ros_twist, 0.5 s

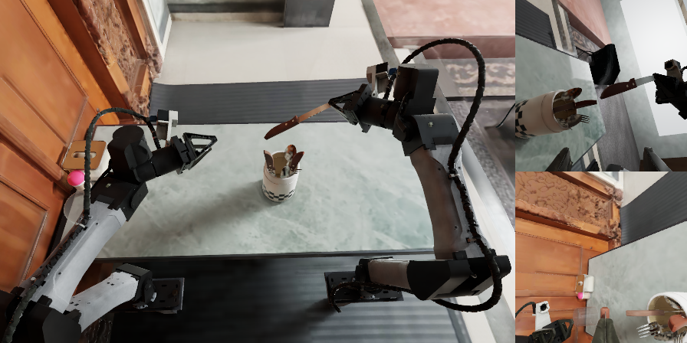R 352 -196 385, 66 62 -42, 1 -57 -82, 2. L 286 103 321, 51 -84 -18, -24 -34 91, 56. Camera -132 10 892, 51 -3 -86, -4 -100 1

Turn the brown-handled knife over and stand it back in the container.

right_twist: {linear: {x: -0.029, y: 0.047, z: -0.070}, angular: {x: 0.63, y: 0.06, z: -0.21}}
right_gripper: {position: 0.000}
left_twist: {linear: {x: 0.017, y: -0.024, z: -0.005}, angular: {x: -0.57, y: 0.32, z: 0.18}}
left_gripper: {position: 0.056}
